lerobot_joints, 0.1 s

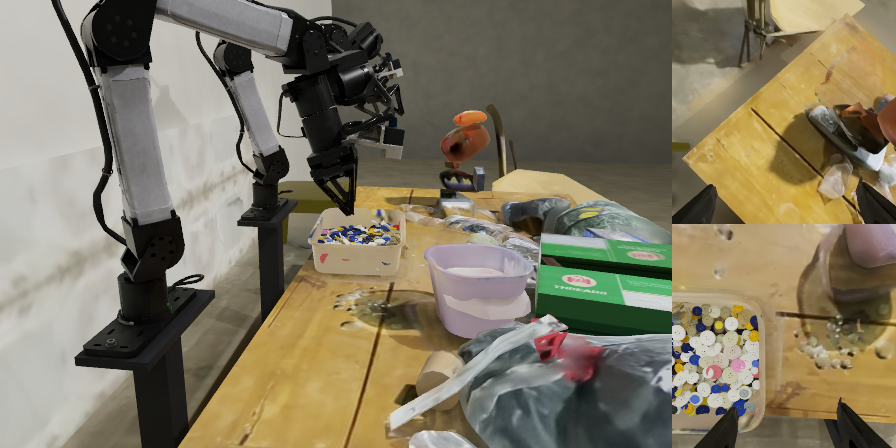R joints 40 85 69 -60 12 36, 259 -134 472, 33 1 -95, 5 -100 0, 65. L joints 35 71 67 -45 4 -10, 287 495 562, 59 33 -74, 63 -76 16, 92. Camera 358 -947 668, -14 95 -27, 99 14 0
{"right_j1.pos": 40.2, "right_j2.pos": 85.1, "right_j3.pos": 69.5, "right_j4.pos": -59.6, "right_j5.pos": 12.1, "right_j6.pos": 36.0, "right_grip.pos": 71, "left_j1.pos": 34.6, "left_j2.pos": 70.8, "left_j3.pos": 67.4, "left_j4.pos": -45.1, "left_j5.pos": 4.0, "left_j6.pos": -10.1, "left_grip.pos": 100}

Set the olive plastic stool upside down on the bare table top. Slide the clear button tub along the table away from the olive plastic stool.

{"right_j1.pos": 42.4, "right_j2.pos": 88.3, "right_j3.pos": 67.8, "right_j4.pos": -56.2, "right_j5.pos": 13.2, "right_j6.pos": 40.2, "right_grip.pos": 69, "left_j1.pos": 39.0, "left_j2.pos": 69.7, "left_j3.pos": 62.7, "left_j4.pos": -38.7, "left_j5.pos": 3.1, "left_j6.pos": -15.3, "left_grip.pos": 100}
